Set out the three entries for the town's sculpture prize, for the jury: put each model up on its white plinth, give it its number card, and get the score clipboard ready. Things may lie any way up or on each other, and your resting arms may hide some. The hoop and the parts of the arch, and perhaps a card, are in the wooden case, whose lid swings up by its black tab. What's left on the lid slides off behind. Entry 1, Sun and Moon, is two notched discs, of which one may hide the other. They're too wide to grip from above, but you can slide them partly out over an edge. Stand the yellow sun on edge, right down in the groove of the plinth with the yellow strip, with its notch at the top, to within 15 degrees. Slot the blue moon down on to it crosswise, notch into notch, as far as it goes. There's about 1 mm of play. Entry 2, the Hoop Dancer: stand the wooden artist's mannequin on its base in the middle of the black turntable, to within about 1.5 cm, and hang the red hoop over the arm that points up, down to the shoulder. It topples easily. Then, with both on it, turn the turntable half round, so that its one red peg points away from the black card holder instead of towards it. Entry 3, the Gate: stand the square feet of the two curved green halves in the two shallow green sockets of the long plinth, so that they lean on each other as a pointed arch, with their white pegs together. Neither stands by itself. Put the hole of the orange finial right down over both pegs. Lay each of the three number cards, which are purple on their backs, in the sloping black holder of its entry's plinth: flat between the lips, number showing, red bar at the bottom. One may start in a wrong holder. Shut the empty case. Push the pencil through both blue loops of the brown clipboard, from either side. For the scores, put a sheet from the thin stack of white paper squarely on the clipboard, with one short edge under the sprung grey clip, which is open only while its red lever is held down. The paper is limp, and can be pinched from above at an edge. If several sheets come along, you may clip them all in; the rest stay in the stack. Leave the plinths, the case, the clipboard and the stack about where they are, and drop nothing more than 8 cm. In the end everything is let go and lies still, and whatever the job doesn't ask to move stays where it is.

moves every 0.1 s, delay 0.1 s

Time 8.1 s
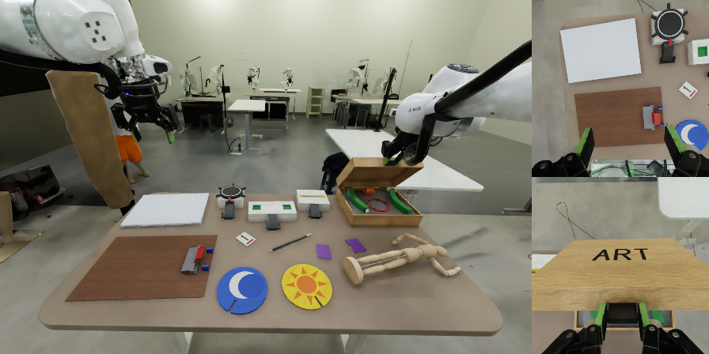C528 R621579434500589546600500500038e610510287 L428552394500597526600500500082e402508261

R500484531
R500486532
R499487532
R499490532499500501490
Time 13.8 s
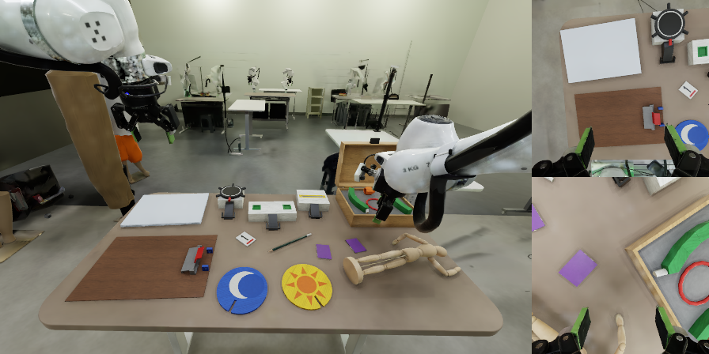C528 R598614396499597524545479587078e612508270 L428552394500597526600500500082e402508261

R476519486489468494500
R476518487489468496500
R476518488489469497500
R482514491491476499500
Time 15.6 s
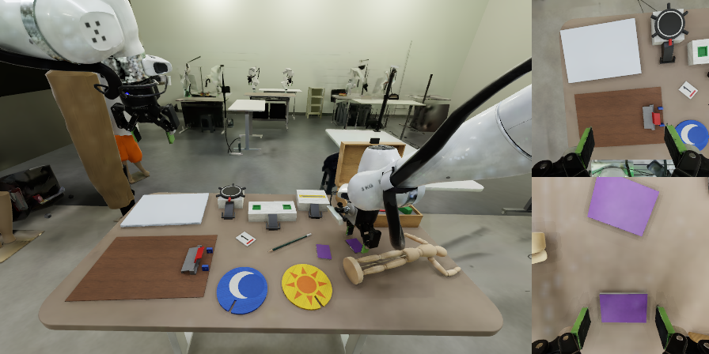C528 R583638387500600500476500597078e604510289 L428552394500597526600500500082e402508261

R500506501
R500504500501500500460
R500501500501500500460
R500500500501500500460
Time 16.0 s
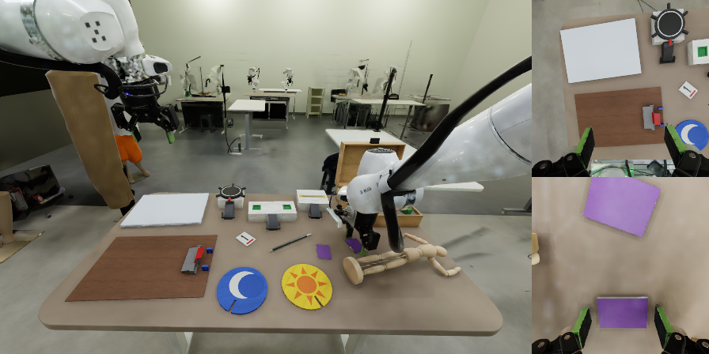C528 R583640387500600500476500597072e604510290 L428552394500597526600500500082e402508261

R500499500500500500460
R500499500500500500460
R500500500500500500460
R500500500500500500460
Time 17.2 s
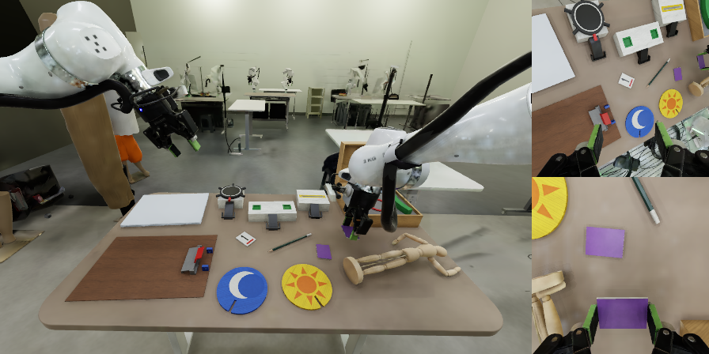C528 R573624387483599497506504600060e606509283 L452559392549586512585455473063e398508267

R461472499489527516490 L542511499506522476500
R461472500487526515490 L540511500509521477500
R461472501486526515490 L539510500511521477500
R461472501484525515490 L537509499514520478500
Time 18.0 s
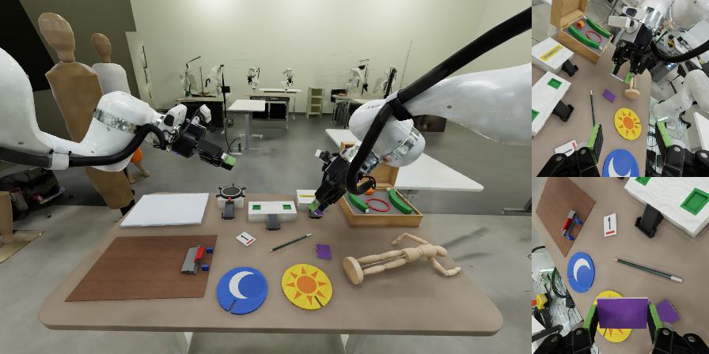C528 R539599387436576488561559553060e605509284 L485567390592536488512444418063e400508284

R462472502478520514490 L517504502509508488500
R461472501476518513490 L508500502504504495500
R461472502475517513490 L502499501
R462471502474516513490
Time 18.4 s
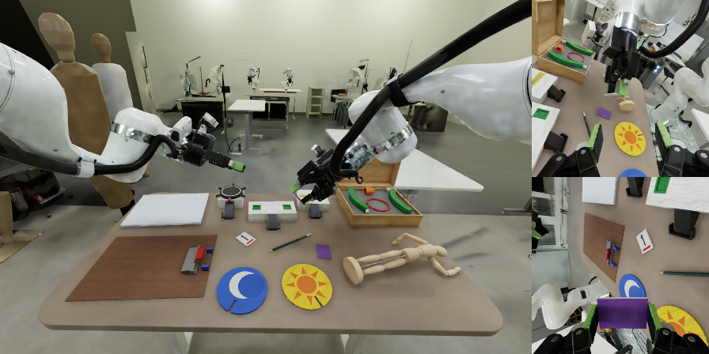C528 R525589387422560486558580516060e604510286 L490568390595528484500450414063e403509290

R462471502473515513490
R463473501473512512490
R464474502474511512490
R472479502480508509490
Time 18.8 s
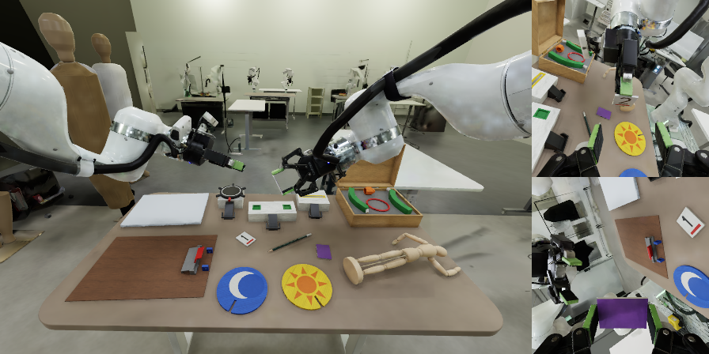C528 R510577387409539483542586471060e601510290 L489568391595528484500450414063e403509290

R479484502485506507490
R490491501492503503490
R497498501
hold
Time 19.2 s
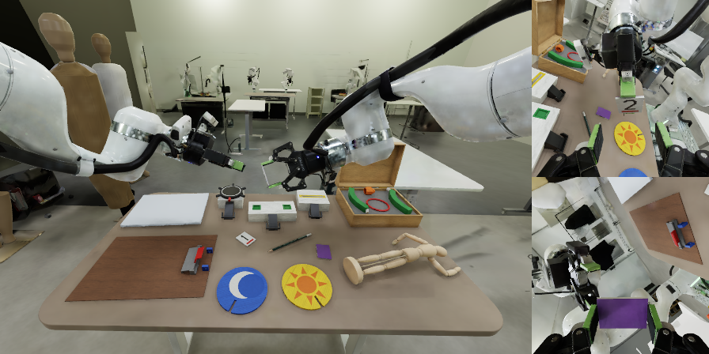C528 R503572387406529484533582453060e600511291 L489568390595528484500450414063e403509290

hold
L513504496
L526508493
L534510493
L531510494501500499500
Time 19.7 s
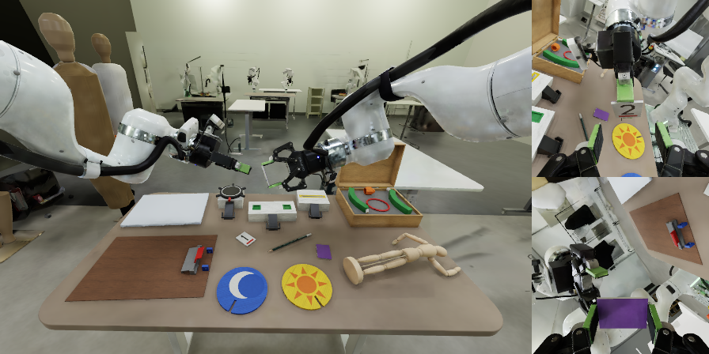C528 R503572387406529484533582453060e600511291 L498571388594528483500449414063e405509291

L519506496
L512504499
L507501501
L506500500
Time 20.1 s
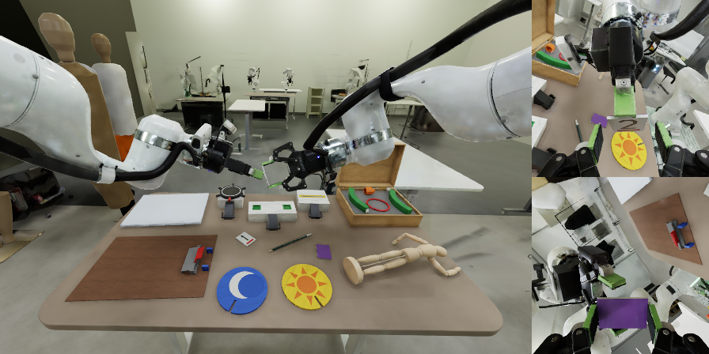C528 R503572387406529484533582453060e600511291 L504572387594528483499450413063e407510292

L504501500500499500460
L502501501500499500460
L500500501500499500460
L500500500500500500460
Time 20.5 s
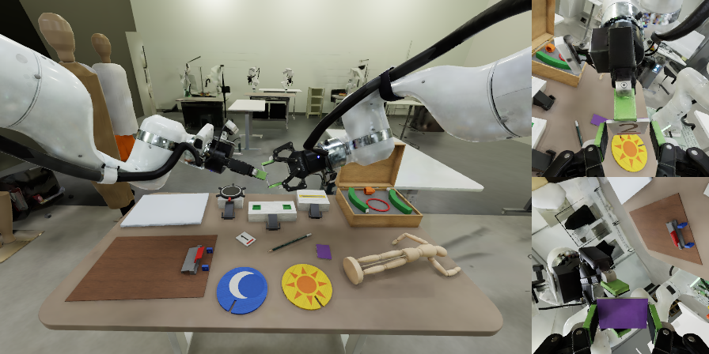C528 R503572387406529484533582453060e600511291 L505573387594528483499450413048e407510292

L500500500500500500460
L500500500500500500460
R500500500500500500516 L500500500500500500460
R500500500500500500516
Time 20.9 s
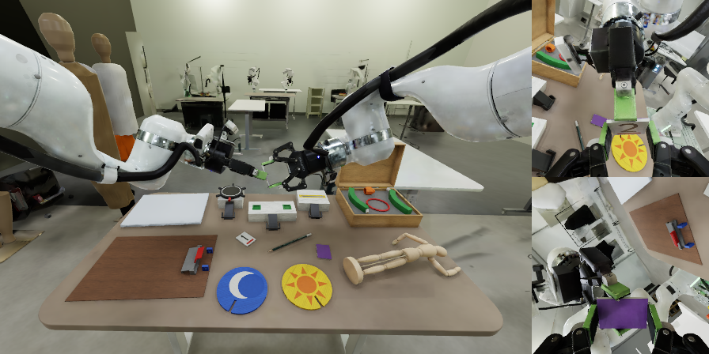C528 R503572387406529484533582453060e600511291 L505573387594528483499450413043e407510292

R500500500500500500516
R500500501500500500512
R513496503
R525492504
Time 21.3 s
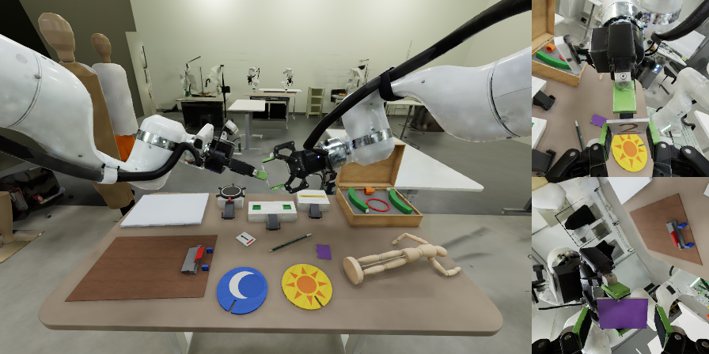C528 R503572388406529484533582453076e600511291 L505573387594528483499450413043e407510292

R539489503501499499500
R541489501501499498500
R549494497506500489500 L486511497495497508490
R557497492511501481500 L472522494489495516490
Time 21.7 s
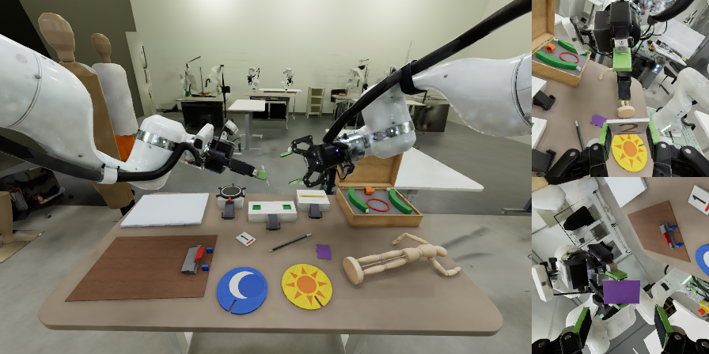C528 R519569390407533485536582456076e604510287 L504574387594530483501449414043e407510291

R563496488514500477500 L458531492486492525490
R563497487513499477500 L455534493484491528490
R563503491511499477500 L458539502484488530490
R562501492511499476500 L462539507485486529490
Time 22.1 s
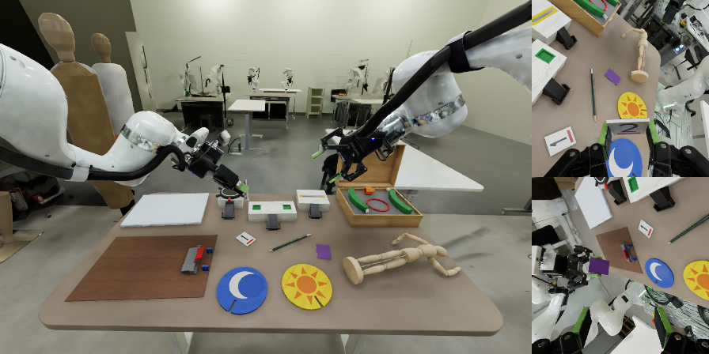C528 R545568387422562494561574472076e612508273 L488587385581557485531437429043e404509287

R563499489511498476500 L467539517487484530490
R563499490511497476500 L471538522488483529490
R563501490510496476500 L477538533490481529490
R563500490509496475500 L480538539492480529490
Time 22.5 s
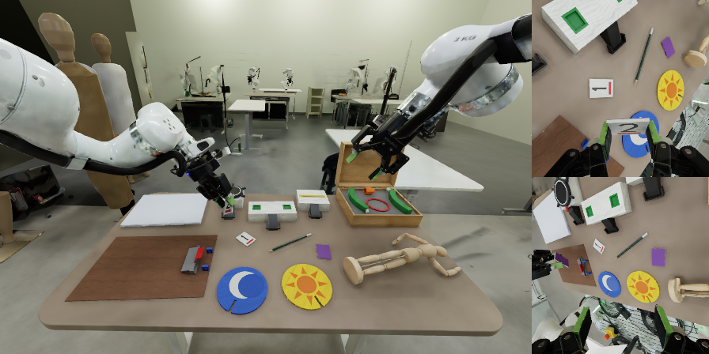C528 R571567384448585504584552485076e615509262 L474603392554583488571447454043e407510292

R563499489508496475500 L485537547495480529490
R563499489508496475500 L488536552496479528490
R557500491507496478500 L494532553499480525490
R551500492506496480500 L497527551500483522490
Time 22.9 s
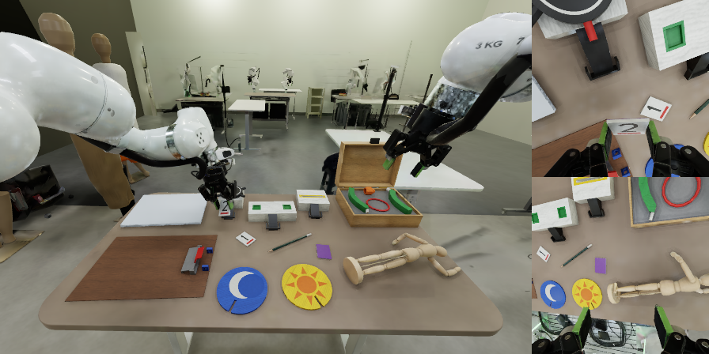C528 R598566381481597513598520496076e615510253 L468619411521598492596478484043e417517308

R538500494504497485500 L499518538500487516490
R528500495503498488500 L498512529500491512490
R512500497501499494500 L498504513500496505490
R503501499 L499499504
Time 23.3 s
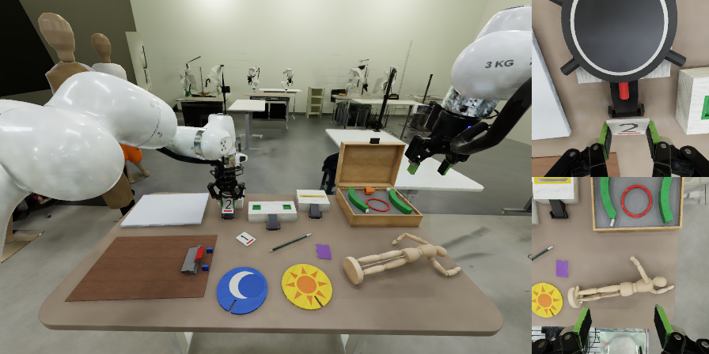C528 R612566379500598518600500500076e614512247 L467627426501600494600499501043e427527321

L499498498
hold
hold
hold
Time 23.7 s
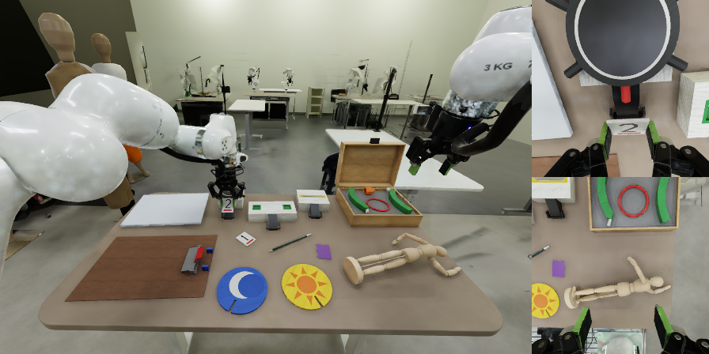C528 R612566379501598518600499500076e614512247 L467627426501600494600499501043e427528321

hold
hold
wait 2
L500509504
L500518507
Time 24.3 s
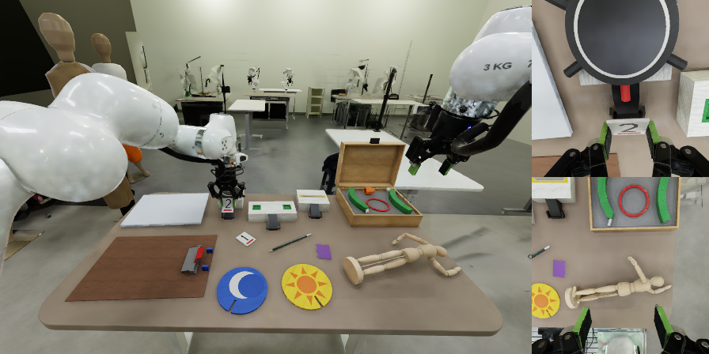C528 R612566379501598518600499500076e614512247 L467627426501600494600499501043e427528321

L500519508
L500511507
L500502504
L500504503
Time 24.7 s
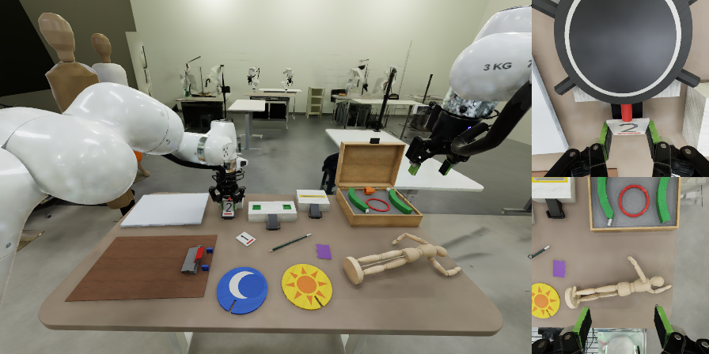C528 R612566379501598518600499500076e613512247 L467633428501600495600499501043e429531324

L501505501
L501502502
hold
hold
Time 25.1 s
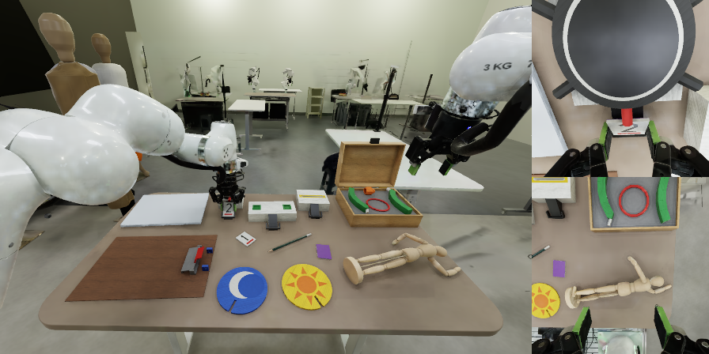C528 R612566379501598518600499500076e613512247 L467634429501600494600499501043e429531324

hold
hold
hold
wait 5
R488510511499508502500 L500500500500500501514
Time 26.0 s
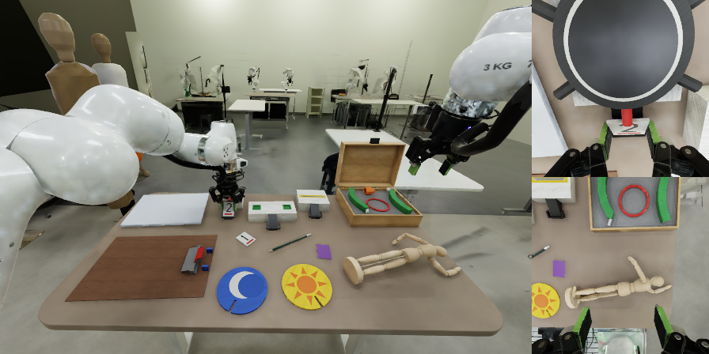C528 R612566379501598518600499500076e613511248 L467634429501600494600499501043e429531324

R476520522497516503500 L500500500500500501513
R462532535495523503500 L500500500500500500513
R457535539495528503500 L500500500500500500508
R455536534495531504500 L500486500
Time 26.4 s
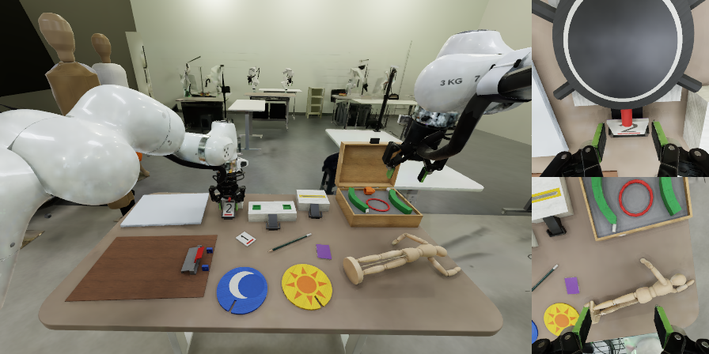C528 R601576388500599513596503474076e610509259 L467634429500600494600500501056e429531324

R454538527495532503500 L500472501
R455541519496534503500 L494458496
R454542514497535502500 L488458492
R457543502497534501500 L472463480
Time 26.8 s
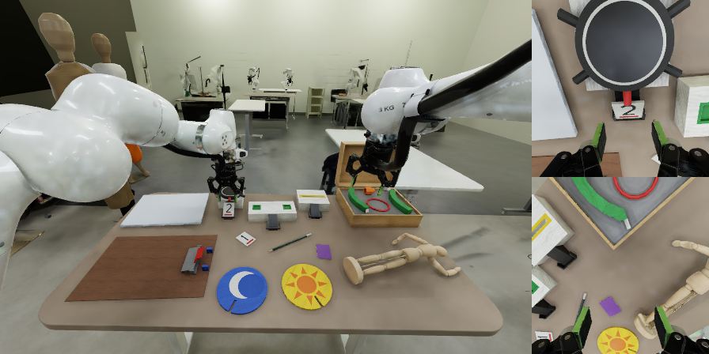C528 R580595398500600505567504426076e605508277 L465620428501600494600500501056e425526319

R458542495497534501500 L459466470501500500500
R460543484498535501500 L450467463502500500500
R462544477499535501500 L452466464503501500500
R467540470499531500500 L455468466503501500500
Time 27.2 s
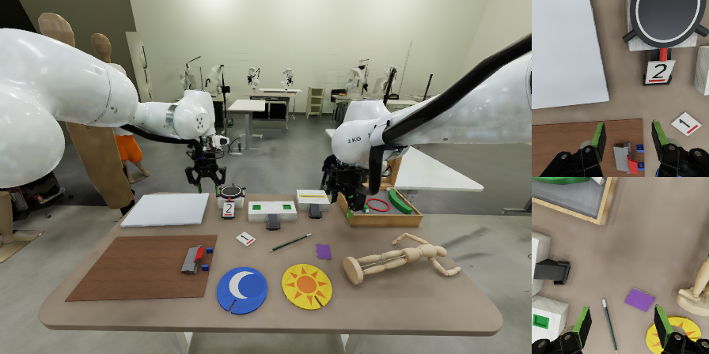C528 R565611393500600501528501404076e602509283 L449607417500600496600500501056e416516307

R471536469500528500500 L454469466503500500500
R480525475500521500500 L453468465504500500500
R486518481501515500500 L454467465504501500500
R494507492500507500500 L454467465505501500500
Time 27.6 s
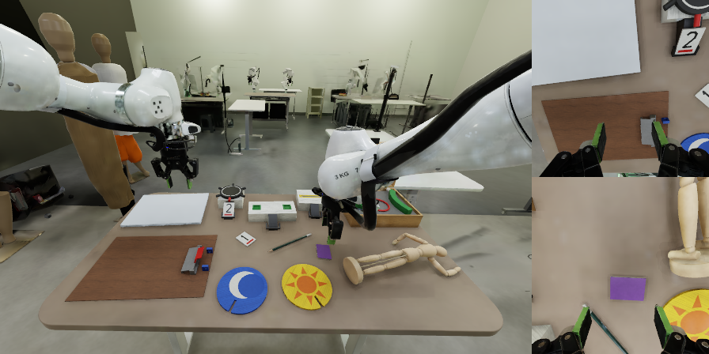C528 R555624381500600500492500400076e600509282 L431592404501600501600499501056e402509287

R497502498 L453468465505500501500
L454468465506500501500
L455468465506501500500
L458471469506501500500
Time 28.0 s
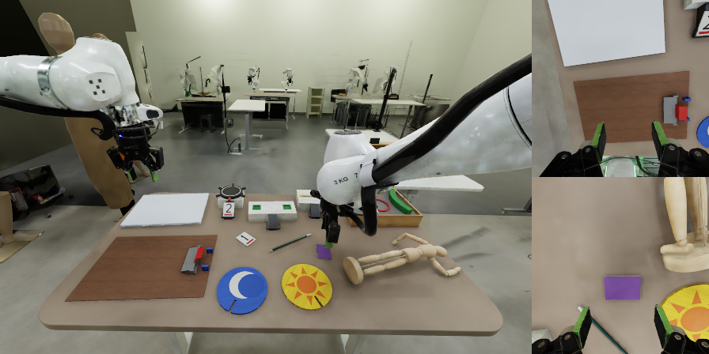C528 R554625380500600500488500401076e600509281 L412578390500600509600500501056e390509266

L461474471506500500500
L472482479505500501500
L480487485504500500500
L491496493
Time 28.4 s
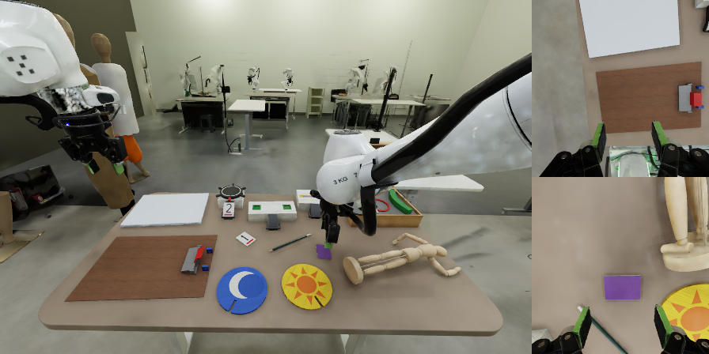C528 R553625380500600500488500401076e600509281 L397567379500598518600500501056e384513249

L497500498
L501503500
hold
hold
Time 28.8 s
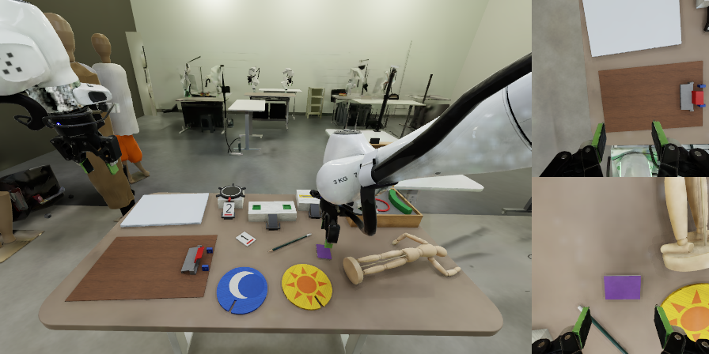C528 R553625380500600500488500401076e599509282 L396567378500598518600499500056e383514247

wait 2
R501513500
R502526501
R502532502
R501528502
R500516501
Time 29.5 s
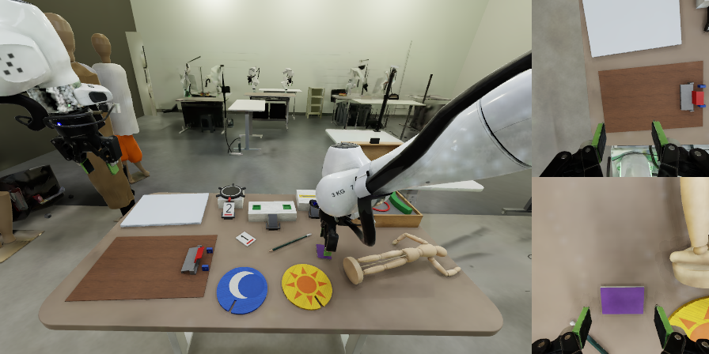C528 R554636380500600500488500401076e599510287 L396567378500598518600500501056e383514248

R500511500
R500507500
R500506500
R500504500501500500460
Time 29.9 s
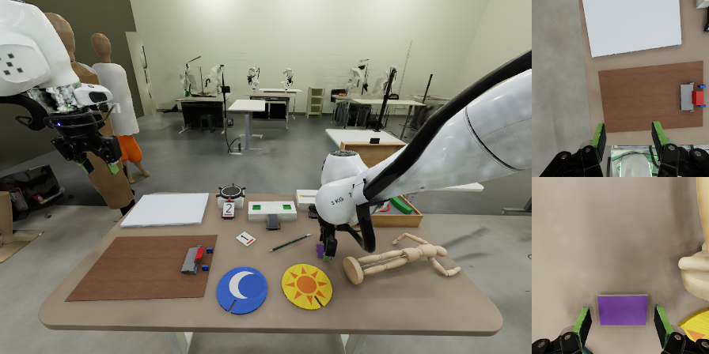C528 R554639380500600500488500401076e598511289 L396567378500598518600500501056e383514248

R500502500501500500460
R500500500501501500460
R500499500501501500460
R500500500501500500460
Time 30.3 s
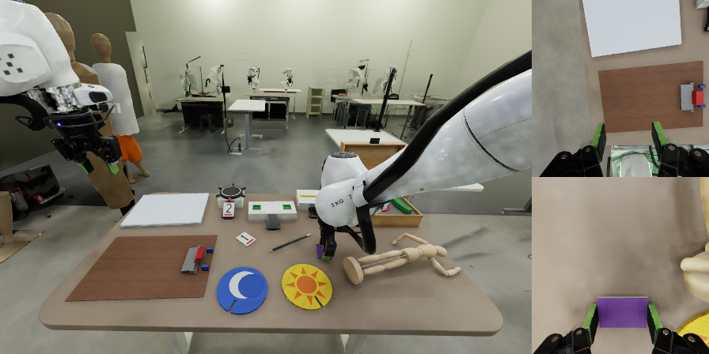C528 R554640380500600500488500401059e598511290 L396567378500598518600500501056e383514248

R500500500500500500460
R500500499500500500460
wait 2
R500486500 L515500510
R499473500 L530501521499501499500
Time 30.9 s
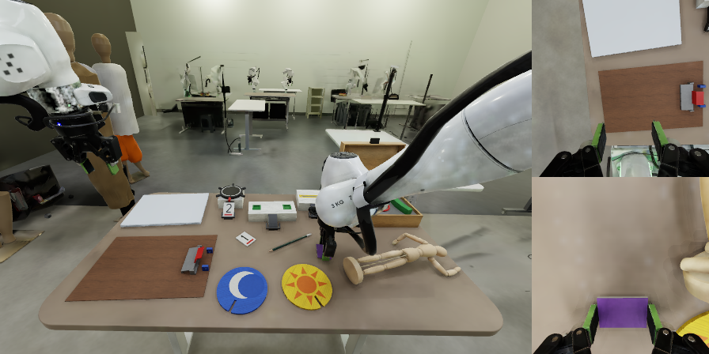C528 R554640380500600501488501401059e598511289 L397567379500598518600499500056e384513249

R490462500498495508490 L548502533498502498508
R480462501496490515490 L553502537497502496508
R471463504495485523490 L557500534498504494506
R467461505496483526490 L557501531497506492500
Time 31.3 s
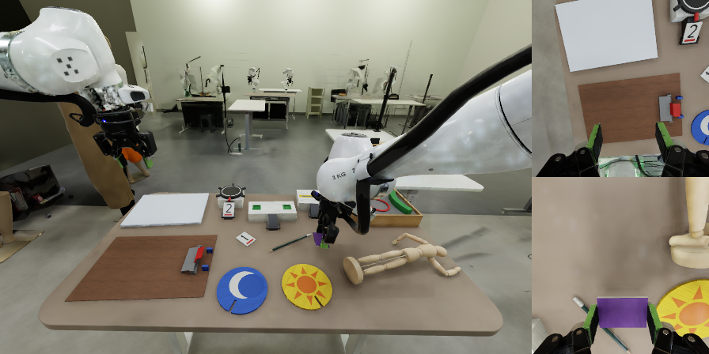C528 R549626381486599498498497400059e600509283 L416568391505599516600496497064e389509262

R462458504497483529490 L559501528496508488500
R464459504498483529490 L561502526495509485500
R464459505500484530490 L563502520496513480500
R464460507502485530490 L564502515496515476500
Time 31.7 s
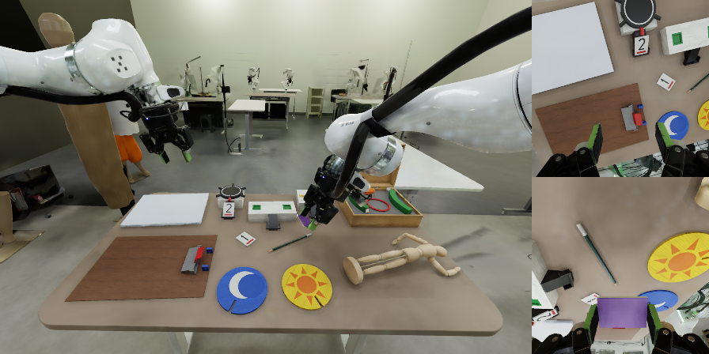C528 R534608382450586487524498403059e601509284 L441569401524597509596477486064e396508278

R465460507504486530490 L559502507496516472500
R464458506504487530490 L555501503497517471500
R465458507505489531490 L550500495498517469500
R466459507507491531490 L545500492499516468500
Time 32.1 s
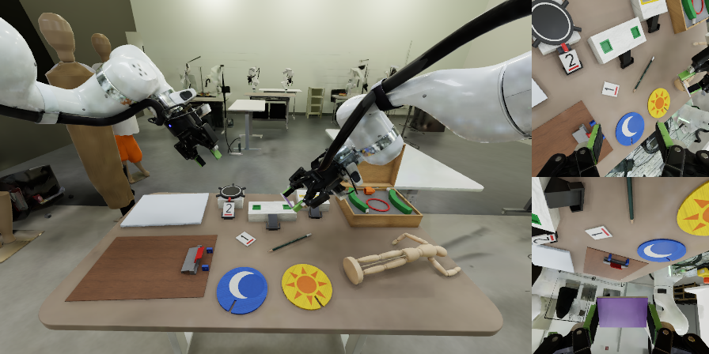C528 R519591384422559478539517410059e601511290 L465570403560580495574442467064e402509289

R467461507507493530490 L539501488500514468500
R469463506507494528490 L536500486502513468500
R476472506506496522490 L532499484503511468500
R483480505504497516490 L528499484502510468500
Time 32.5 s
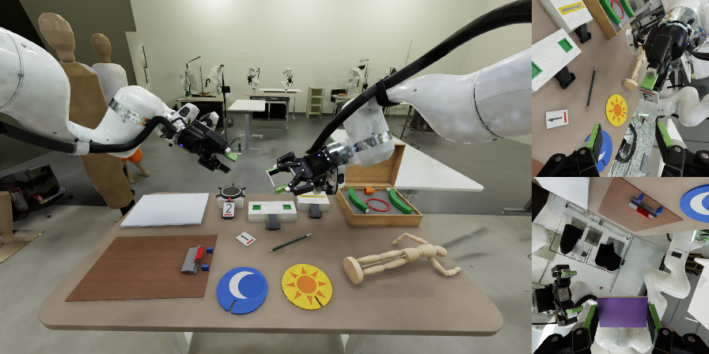C528 R506575386407525473536542417059e600513297 L482570397587546480533418454064e405510295

R492489502502499508490 L520500488502507475500
R498495502 L515499492502505481500
L507497498502502491500
L501498500500501497500
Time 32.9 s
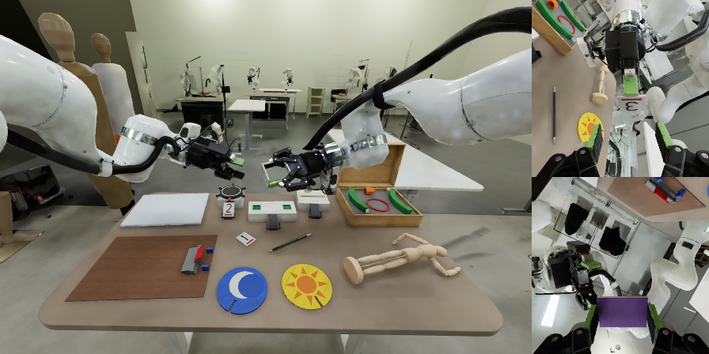C528 R503572387405516472533547418059e600514300 L490570392594518472502413450064e409512301

L499499503
L500498501
hold
hold
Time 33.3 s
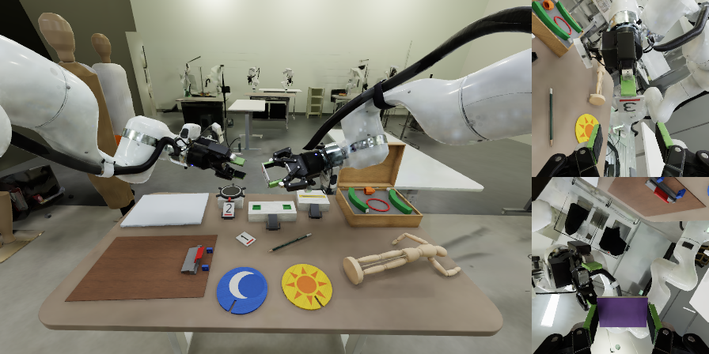C528 R503572387405516472532547418059e600514300 L490570392594517472501413451064e409513301

hold
hold
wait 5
R500500500511500504490 L500501500489497500500
R499500500522500509490 L500501500478494501500
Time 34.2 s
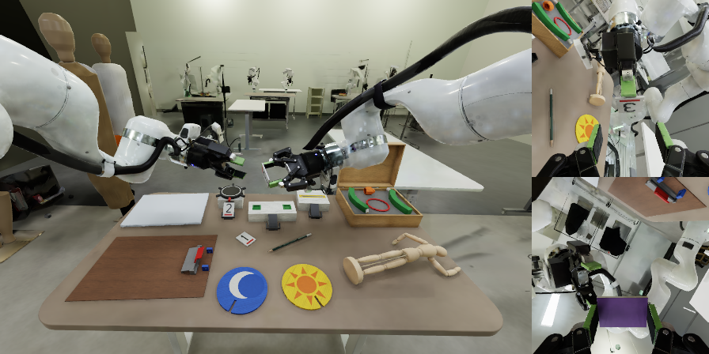C528 R503571387405516472532551420059e600514300 L490570392595516472501412453064e409513302

R499500499529501512490 L500502499471492502500
R500501500531501513490 L500501498468491503500
R500500500532502513490 L500500497467491503500
R500500500532502513490 L500501497467492502500
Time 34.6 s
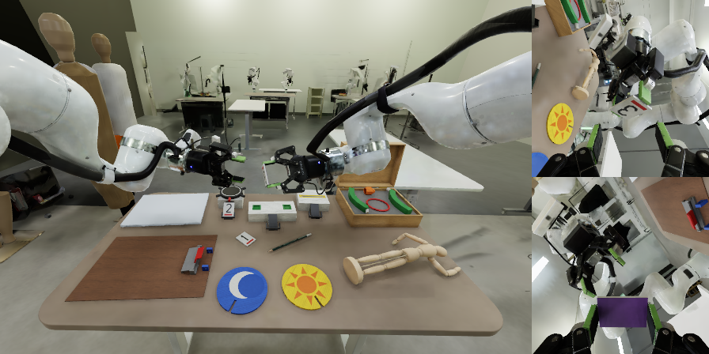C528 R503571387403510479519584449059e600513298 L490571392597508478507400495064e408513301

R500500499532503512490 L500501497467493501500
R500500500532504511490 L500501498467493500500
R500500500533505510490 L500501497466494500500
R499500500533505509490 L500501497466495499500
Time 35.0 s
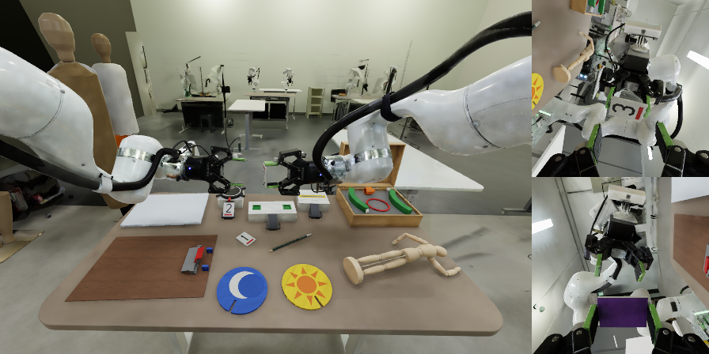C528 R503571387401501486502600495059e600513297 L490572391599500485506411544064e407512299

R499500500532505509490 L500502497467496499500
R500499500531506508490 L500503496468496498500
R500500500524505507490 L499503495476497498500
R500499499517504505490 L499504495482498499500
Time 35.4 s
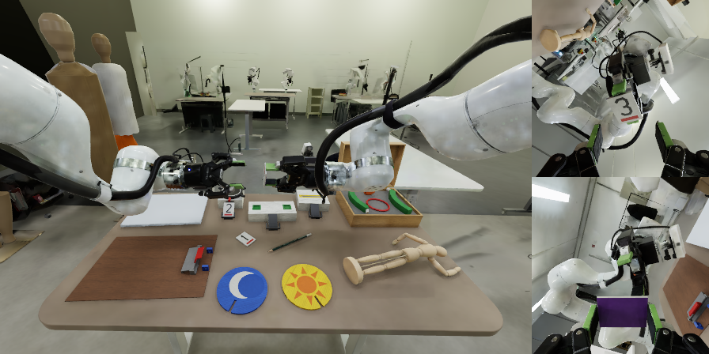C528 R502571388400494493492591540059e600512296 L490573390599492493501440580064e406511297

R500499500509502502490 L500502497491499500500
hold
hold
hold
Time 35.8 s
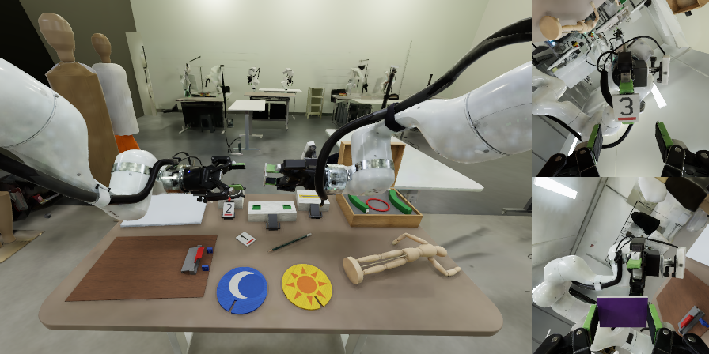C528 R502571388400492495490586551059e600512295 L490573389599491495500450586064e406511296

hold
hold
hold
hold
hold
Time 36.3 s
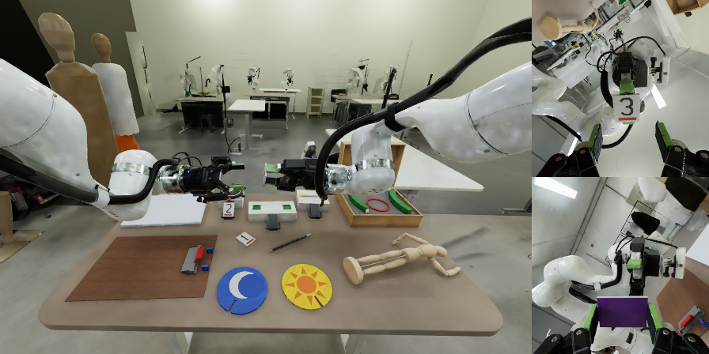C528 R502571388400492495490586551059e600512295 L489573389599491495500450587064e406511296

hold
L513499498
L525498497
L533497497
L529497499501500500500
L518498501
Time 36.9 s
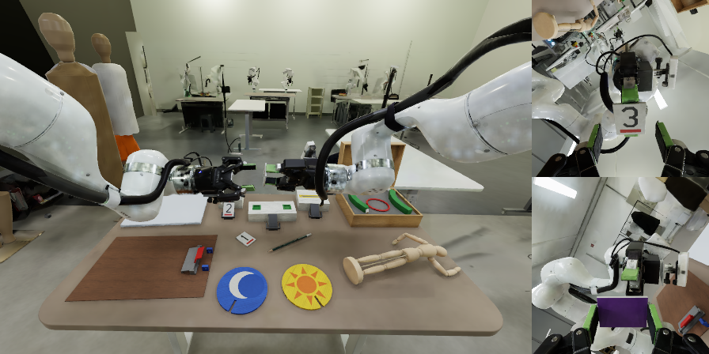C528 R502571388400492495490586551059e600512295 L499572388599491495500450586064e407511296

L513499501
L507500501
L507500501
L504500501500500500460
